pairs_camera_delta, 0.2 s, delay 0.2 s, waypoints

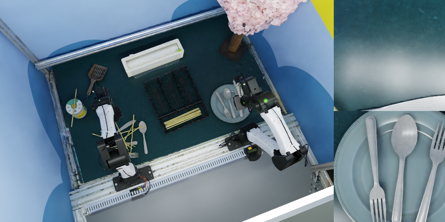R 341 -52 1247, -12 -7 99, 94 -32 9, 22. L -269 46 1337, 0 30 95, 89 -43 14, 4. Camera 1364, 0 -30 -95

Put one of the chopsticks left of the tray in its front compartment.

R: position x=-1 y=+0 z=+0 rotation rx=-0.4 ry=-0.1 rz=+0.1 grip=+1 | L: position x=+4 y=+2 z=-37 rotation rx=-1.2 ry=+0.7 rz=-0.5 grip=-4
